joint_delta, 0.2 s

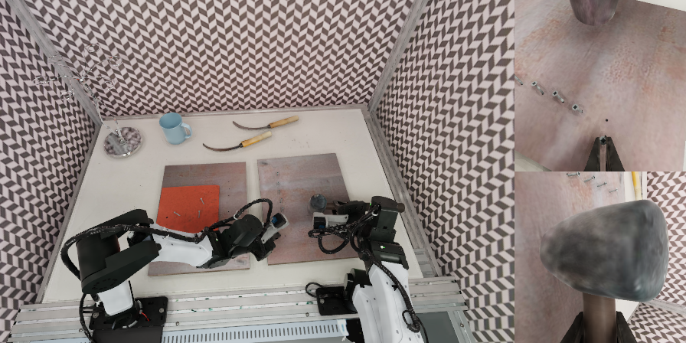R joints -14 34 15 -20 -26 -96, 240 -289 113, 78 25 -57, 60 -4 80, 24. L joints -67 106 44 26 -1 0, 184 -109 46, 33 -73 -60, -91 -41 0, 5. Camera -97 -43 847, 54 -2 -84, -5 -100 -1

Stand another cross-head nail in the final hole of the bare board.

R500500500500500500476 L497500502524502501495
